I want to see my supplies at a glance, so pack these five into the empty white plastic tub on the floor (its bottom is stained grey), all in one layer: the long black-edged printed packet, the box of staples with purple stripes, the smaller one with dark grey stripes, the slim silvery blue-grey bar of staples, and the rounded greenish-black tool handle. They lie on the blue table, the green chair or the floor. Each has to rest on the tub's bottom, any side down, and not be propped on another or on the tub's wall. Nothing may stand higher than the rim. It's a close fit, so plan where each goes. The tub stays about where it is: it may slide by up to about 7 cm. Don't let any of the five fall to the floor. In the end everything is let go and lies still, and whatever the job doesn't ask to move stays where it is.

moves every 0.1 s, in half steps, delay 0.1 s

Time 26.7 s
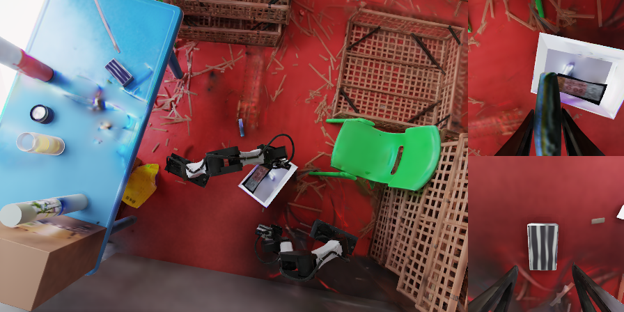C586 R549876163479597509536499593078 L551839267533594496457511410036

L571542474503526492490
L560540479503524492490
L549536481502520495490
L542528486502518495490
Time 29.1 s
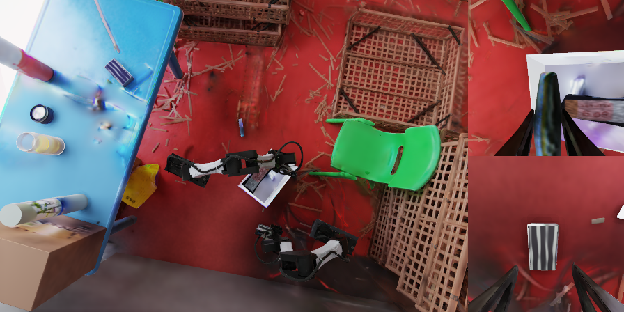C586 R549876163479597509536499593078 L566856262535593493438517423036

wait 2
L508528494500498500490
L517556488
L514560487500496500490
L508568492
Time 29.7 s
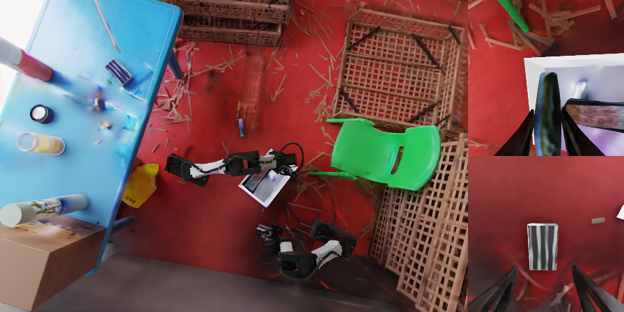C586 R549876163479597509536499593078 L568862260535593492437517424036

L511566500500492496490
L515564504500492496490
L504556505500492500490
L502546506502494499490
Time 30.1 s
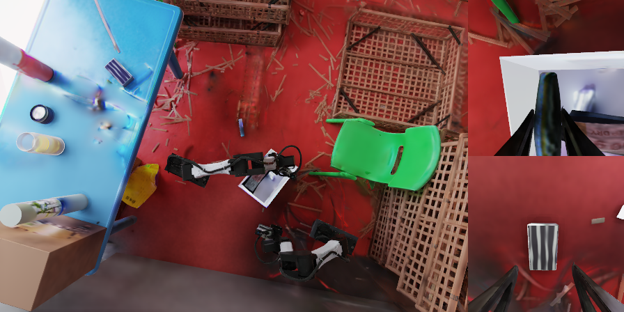C586 R549876163479597509536499593078 L568874259535593492438516423036

L509536505502494495490
L509530507502494495490
L505522507
L503520507
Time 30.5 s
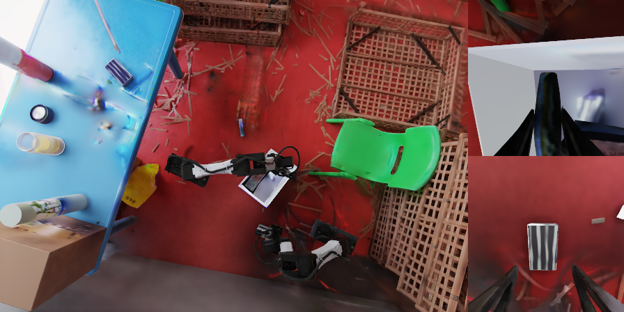C586 R549876163479597509536499593078 L568881259535593492438517423036

L507516506
L508516508
L505516507
L503516507
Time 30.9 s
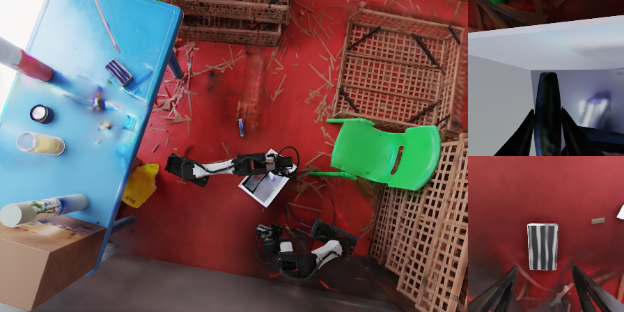C586 R549876163479597509536499593078 L568884259535593492438517423036

L503516507
L503514507
L503510507
L501506506
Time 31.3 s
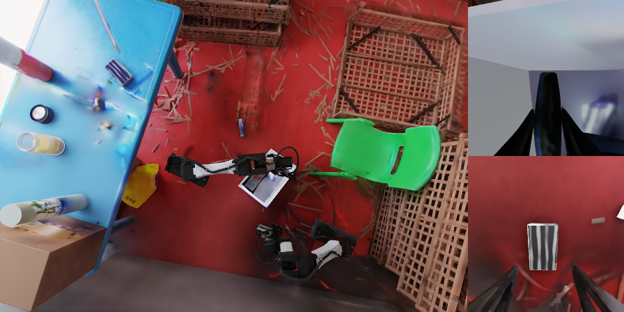C586 R549876163479597509536499593078 L569886259536593492438517423036

L501504506
L501502506
L501502506
L501502506
L498502505
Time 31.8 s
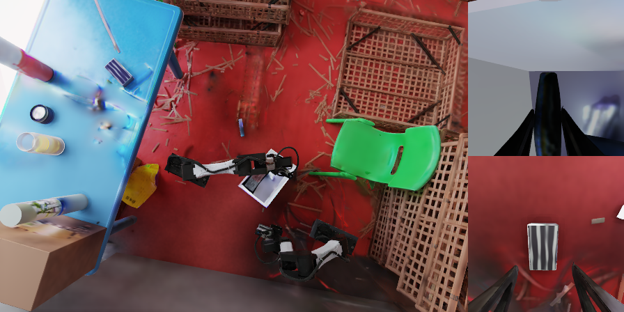C586 R549876163479597509536499593078 L569886259536593492439517423036

L498502505
L495504504
L496504502
L496502502
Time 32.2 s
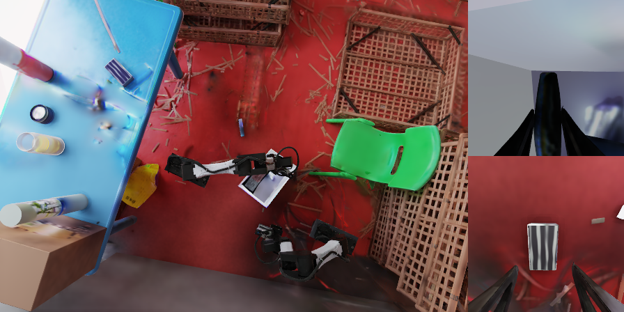C586 R549876163479597509536499593078 L569886259537593493440518422036

L496502500
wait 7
L497502499499502503514
L497502499499502503511
L497500499499502503509
hold
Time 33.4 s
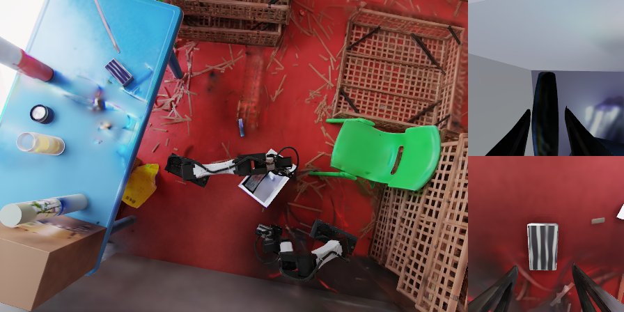C586 R549876163479597509536499593078 L569887259537593494440518422047

hold
hold
hold
hold
L506488499
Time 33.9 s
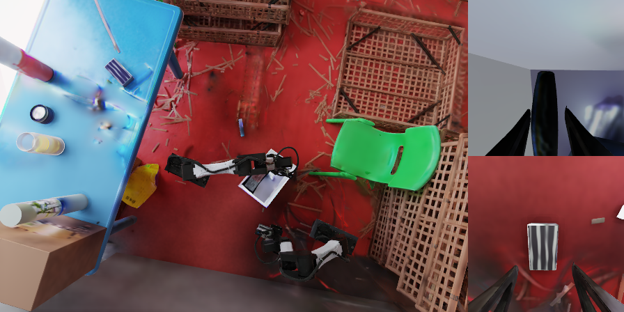C586 R549876163479597509536499593078 L569887259536593493440518422047

L509478501
L511468500
L513456499
L517416499499500494500
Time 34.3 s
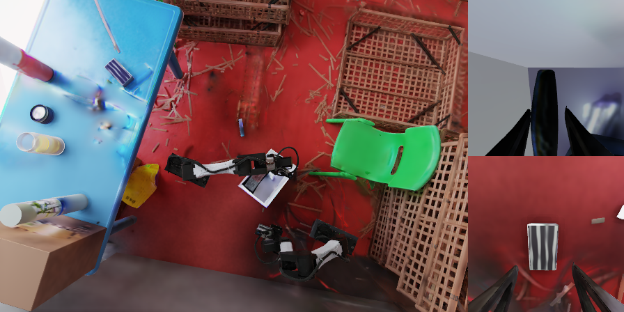C586 R549876163479597509536499593078 L568887259534594493439517422047

L522376501501500491500
L518346512500492489500
L516334523499484487500
L498362536497470493500
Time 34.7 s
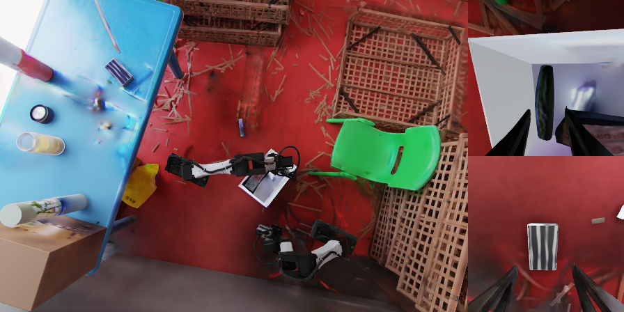C586 R549876163479597509536499593078 L565877259531595493439514422046

L480396550494458496500
L464432563494448501500
L455450567494444502500
L460456565496442500500
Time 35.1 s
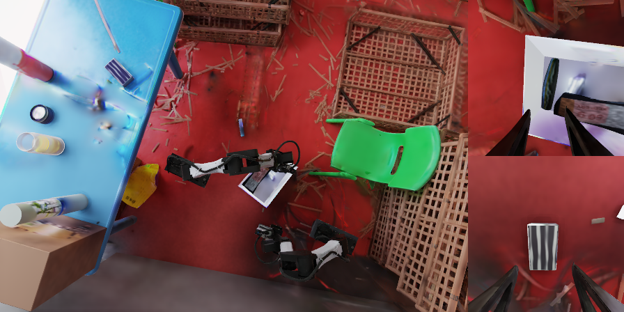C586 R549876163479597509536499593078 L561861264531595495453510412046

L464456563497440499500
L470458563498440496500
L471462565500440496500
L470464563500438496500
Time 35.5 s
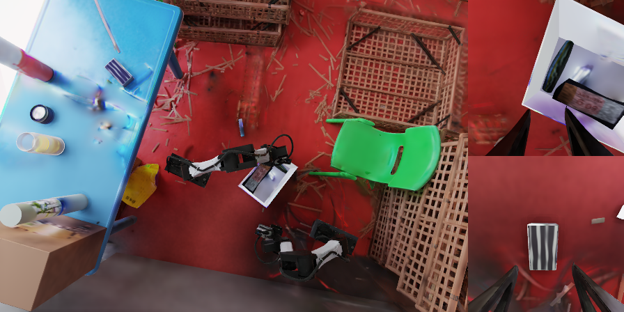C586 R549876163479597509536499593078 L552860272526597499478505403046

L475466563499438494500
L476464562501438493500
L476464562501440493500
L476464562503440492500
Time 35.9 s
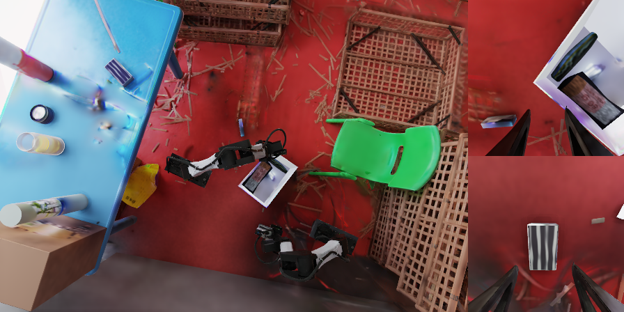C586 R549876163479597509536499593078 L544860279522597503506502400046

L476466562503440492500
L476468560504438494500
L476468560506438493500
L471468560506438493500
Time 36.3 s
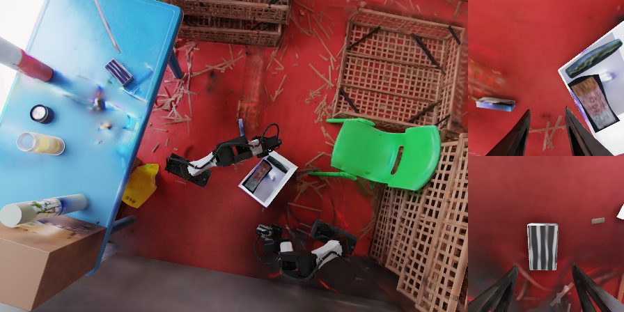C586 R549876163479597509536499593078 L538860285518598508533501405046

L469468561506438493500
L468468562506438493500
L468470562506438493500
L468470562507438495500
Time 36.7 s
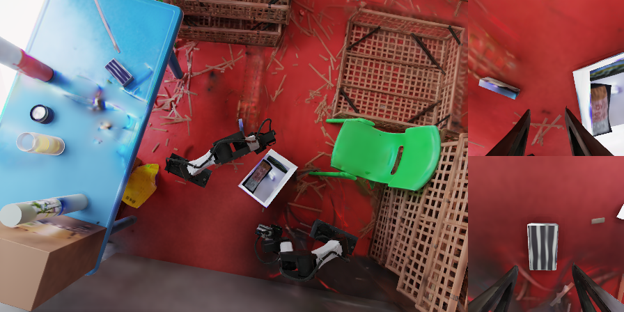C586 R549876163479597509536499593078 L532860292514598511558501418046

L465472561507440495500
L463474561509440496500
L460476560509440496500
L459480561509438496500
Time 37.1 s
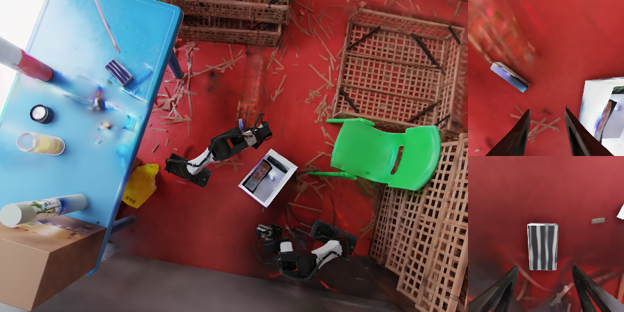C586 R549876163479597509536499593078 L526860299510598515578501437046

L456484560509438496500
L454490561510438498500
L452498560509440501500
L452512555509440501500
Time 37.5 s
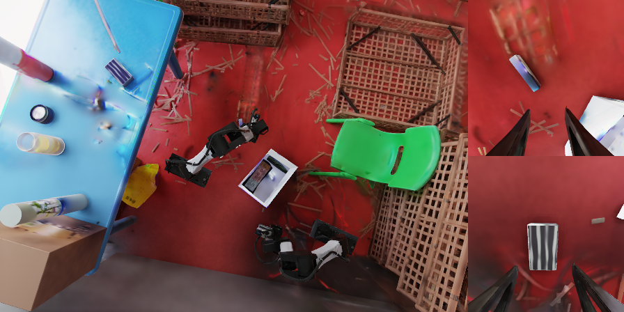C586 R549876163479597509536499593078 L520860306506598518592501462046

L451528553509440501500
L455546543508444503500
L468548537509450501500
L484538535510458498500
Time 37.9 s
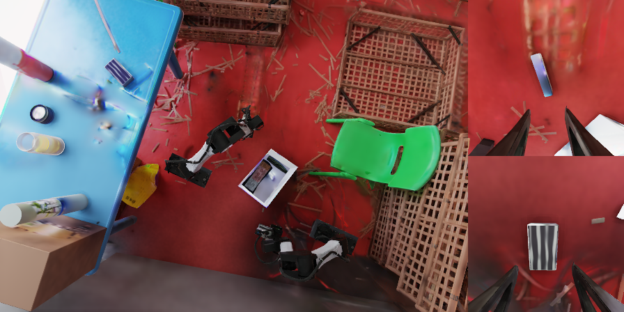C586 R549876163479597509536499593078 L513866311499598518599503487046

L493522534512468497500
L498518531512472497500
L499516529512476497500
L500518526510478498500
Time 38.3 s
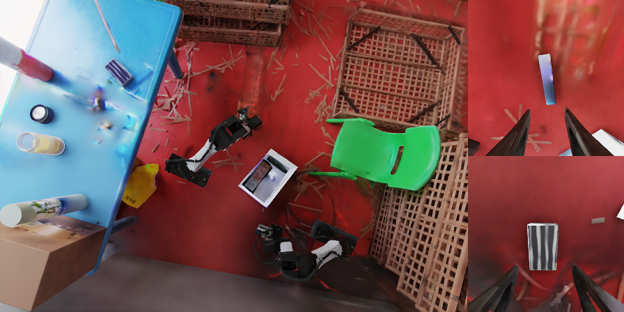C586 R549876163479597509536499593078 L511871312497598518600503501046

L498516525511480500500
L499514524511482500500
L499512524511482500500
L499512524510484498500
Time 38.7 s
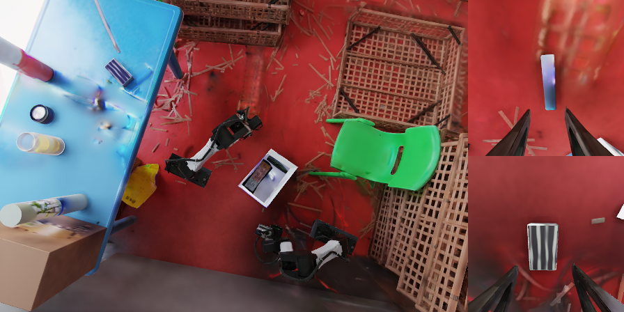C586 R549876163479597509536499593078 L511875312495598518600503508046

L501508523510486498500
L499504522511490500500
L501500523511492500500
L501498523511492500500
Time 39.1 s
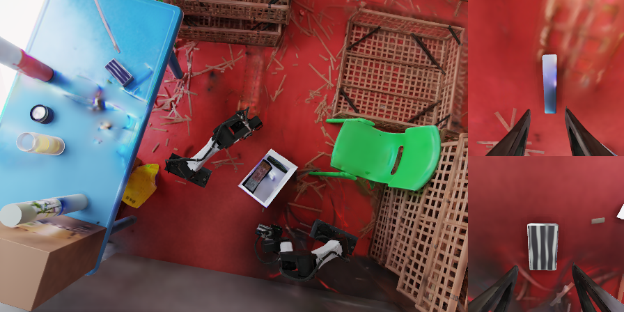C586 R549876163479597509536499593078 L511876313495598518599503511046

L500498522511494500500
L500496522511494500500
L496498517507494501500
L497498512504496500500
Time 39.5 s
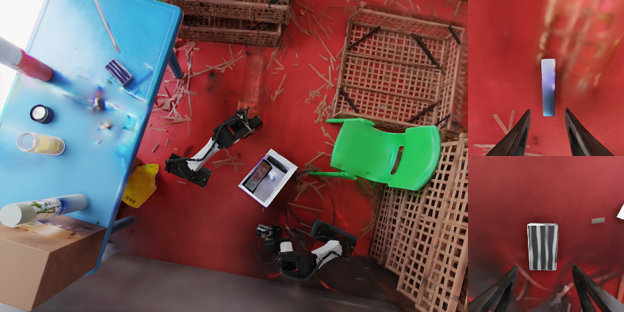C586 R549876163479597509536499593078 L511876314495598521599502513046

L497500508
hold
hold
hold
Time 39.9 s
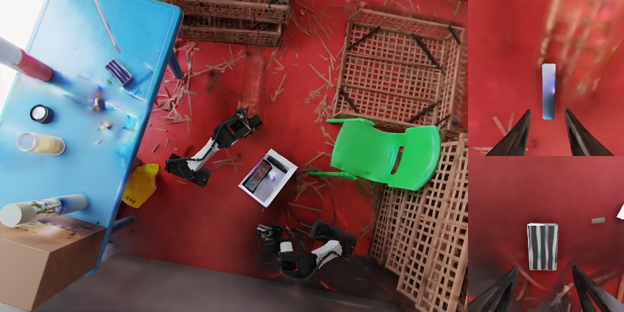C586 R549876163479597509536499593078 L511876316495597523599502515046

hold
L498514510
L498524520498502501500
L498522520
L503520516
L507518510499508498500
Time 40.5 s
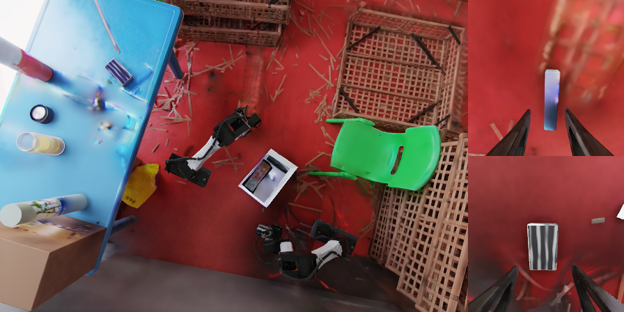C586 R549876163479597509536499593078 L510880318493597522599503517046

L508520508499508498500
L504516505500506500500
L506514504
L508514503
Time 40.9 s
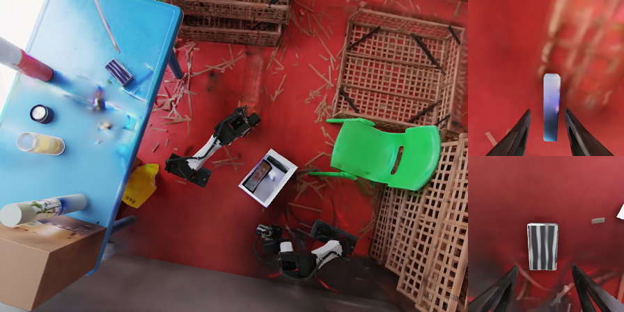C586 R549876163479597509536499593078 L510883319494597522599503516046

L506514504
L505512502
L505510502
L506504504
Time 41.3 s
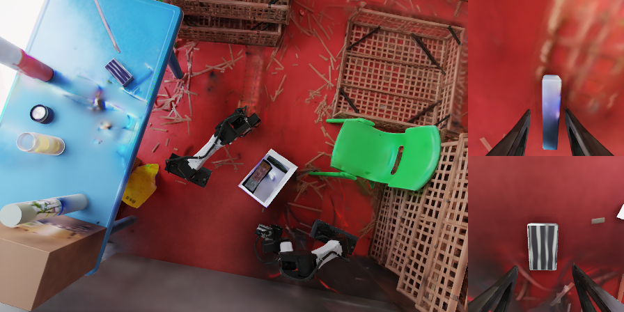C586 R549876163479597509536499593078 L510885320494597523599503515046

L506500504
L505498502
L505498502
L505498502
L505498502
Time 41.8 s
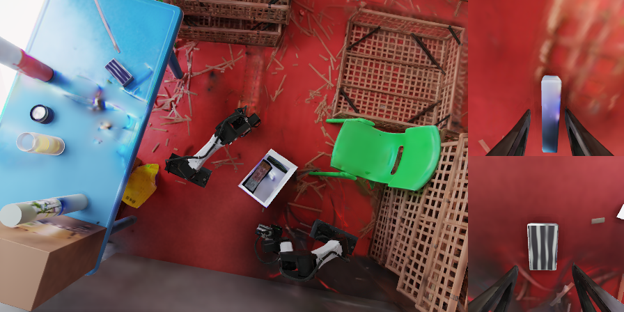C586 R549876163479597509536499593078 L510886320494597523599503515046

L505500502
L503500501
hold
hold
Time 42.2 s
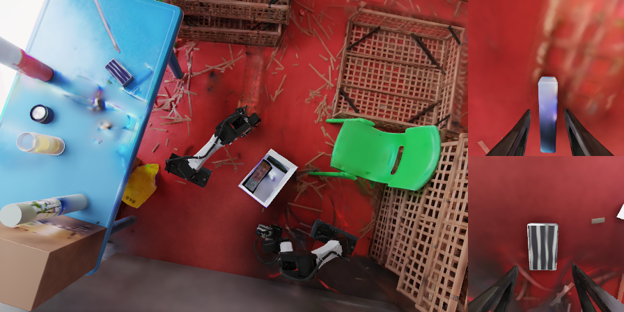C586 R549876163479597509536499593078 L511886320494597523599502514046

hold
L499500498497500499460
L499500498497500499460
L499500498497500499478
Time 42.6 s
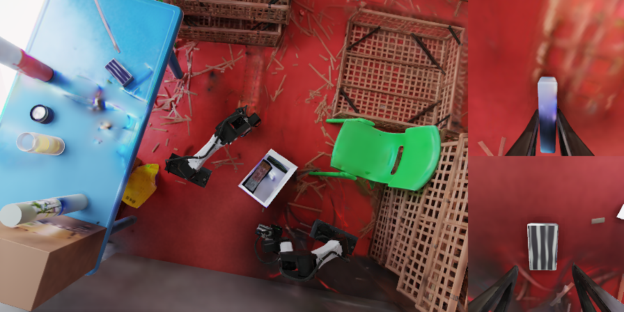C586 R549876163479597509536499593078 L511886320495597523599502514022

L498502496498500501479
L498502496498500501479
L498502496498500501479
L498502496
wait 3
L499488498
L499474498
L499432498
L500390500
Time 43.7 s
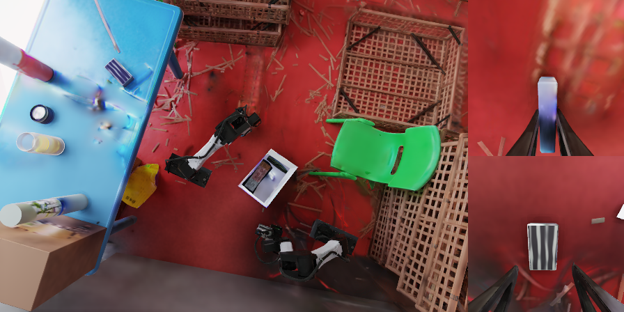C586 R549876163479597509536499593078 L510885320494597521599503514022

L514352512507500495490
L532332530512502488490
L534342503513508490490
L530364468508516494490
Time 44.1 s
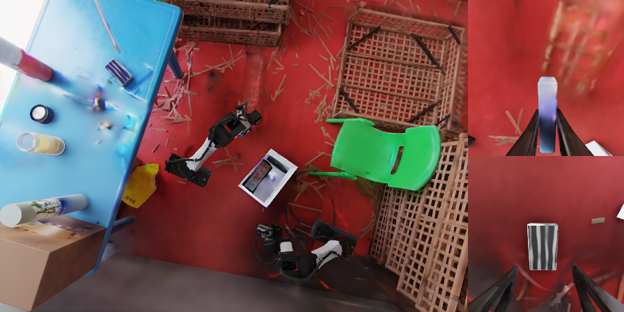C586 R549876163479597509536499593078 L510867319493598519599505513022

L528406438505518496490
L537436423507522495490
L534456421505520496490
L532464421505518496490
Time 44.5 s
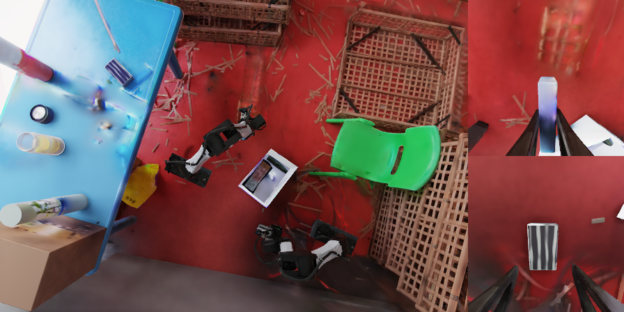C586 R549876163479597509536499593078 L513855309495598520600504503022

L535464424506518493490
L535466424506516493490
L536466422506518493490
L536468422505518491490
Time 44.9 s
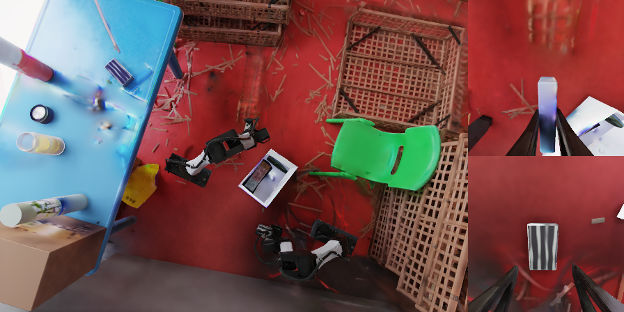C586 R549876163479597509536499593078 L517855295496598519599506490022

L535468424505518491490
L537468423505518491490
L538468421504518490490
L535468420504518490490
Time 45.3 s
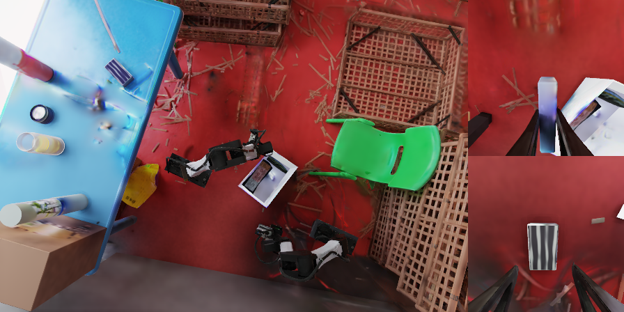C586 R549876163479597509536499593078 L521854281499598519597506477022

L534468421505518491490
L535468420503518492490
L538468421502518490490
L544468420502518490490
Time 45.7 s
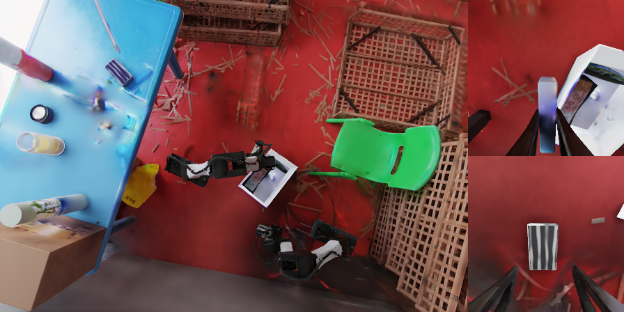C586 R549876163479597509536499593078 L524854267501598519593506464022

L551466420503518488490
L550470418502518488490
L544476418502516490490
L539480418501516493490
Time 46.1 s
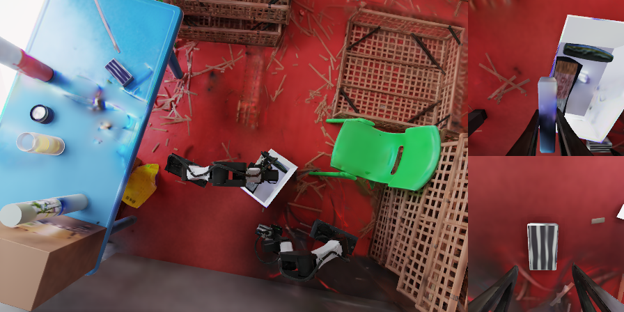C586 R549876163479597509536499593078 L530851254506598519588504453022

L536488417502514495490
L531494419502514495490
L528496427500510496490
L525496437500508496490
